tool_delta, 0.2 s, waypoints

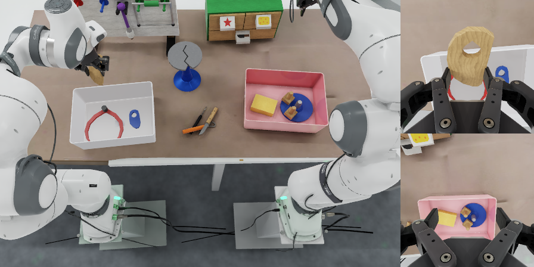R 380 754 740, 2 100 6, 99 -2 -11, 87. L -397 901 615, -7 100 6, 100 7 1, 52. Camera 1110, -1 92 38, 100 1 0

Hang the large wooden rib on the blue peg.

R500500500500500500501 L533498476504519505459
